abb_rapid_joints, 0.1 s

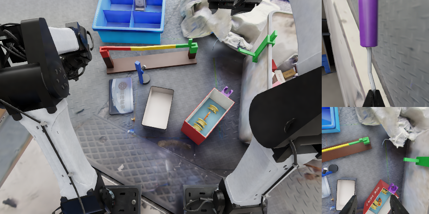R joints 4 112 125 -80 6 10, 439 -152 363, 39 -7 -92, -13 -99 2, 44. L joints 12 134 89 -40 -58 2, 396 399 130, -13 84 -53, 17 -51 -85, 5. Camera 56 4 659, 39 0 -92, -1 -100 0
T_ROB_R: MoveAbsJ [4.1,112.3,125.1,-80.3,6.1,10.1], vmax, fine, tool0;
T_ROB_R: g_MoveTo 44.1;
T_ROB_L: MoveAbsJ [12.2,133.5,89.2,-39.7,-57.6,1.9], vmax, fine, tool0;
T_ROB_L: g_MoveTo 4.6;

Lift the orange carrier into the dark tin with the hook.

T_ROB_R: MoveAbsJ [10.5,104.2,117.1,-74.0,10.6,12.7], vmax, fine, tool0;
T_ROB_R: g_MoveTo 44.3;
T_ROB_L: MoveAbsJ [8.0,127.4,83.5,-37.5,-53.2,-1.4], vmax, fine, tool0;
T_ROB_L: g_MoveTo 0.0;
